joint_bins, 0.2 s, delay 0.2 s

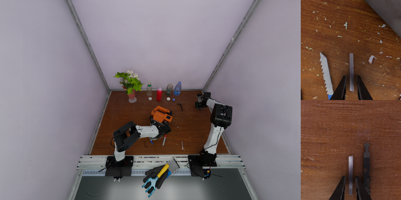R joints -13 129 91 -26 -8 -14, 509 -424 19, 45 0 -89, 1 -100 0, 18. L joints -62 106 61 -41 -20 -77, 201 46 19, 33 10 -94, 26 -96 -1, 18. Camera -116 87 895, 63 -1 -78, -1 -100 1

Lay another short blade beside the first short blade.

128 125 132 120 128 128 52 128 124 133 118 128 127 54
